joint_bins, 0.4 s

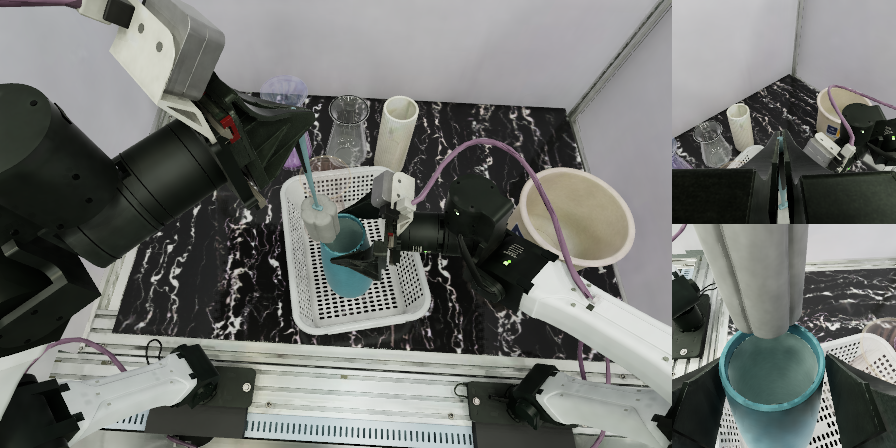R joints 45 75 55 9 -39 -8, 204 54 288, 8 99 -14, 100 -7 3, 75. L joints -46 63 104 -38 0 -3, 199 99 552, 69 -72 7, -72 -69 5, 1. Camera -38 57 810, 45 1 -89, 6 -100 2

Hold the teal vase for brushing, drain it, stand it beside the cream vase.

128 128 130 125 128 127 101 128 128 129 127 128 128 0
